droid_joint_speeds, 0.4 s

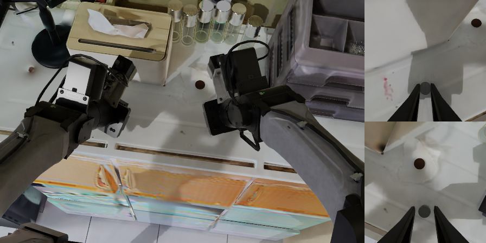R joints 24 91 59 -34 1 -1, 329 -67 25, 36 17 -92, 42 -91 0, 39. L joints -10 76 38 -16 8 10, 317 150 14, 54 -22 -82, -38 -93 0, 22. Camera 2 12 706, 40 0 -92, 12 -99 6

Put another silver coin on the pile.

[-0.07, -0.25, 0.09, -0.36, 0.05, 0.11, 0.57, -0.37, -0.01, 0.48, -0.52, -0.08, -0.14, 0.83]
